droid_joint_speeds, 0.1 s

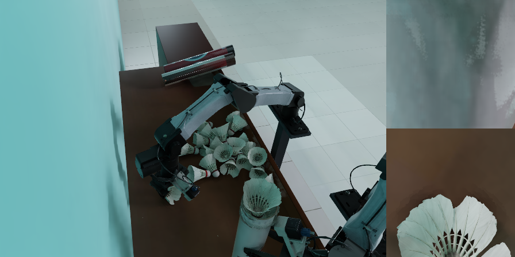R joints 19 161 135 -63 2 -110, 496 -70 54, 4 -3 -100, 78 62 1, 74. L joints 30 107 24 69 71 13, 347 249 250, 75 -66 -8, -66 -75 1, 66. Camera 552 524 875, -17 -72 -68, -97 23 0

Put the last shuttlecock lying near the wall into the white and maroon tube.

[0.00, -0.03, -0.15, 0.15, -0.02, 0.02, 0.20, 0.00, 0.00, 0.00, 0.00, 0.00, 0.00, 0.36]
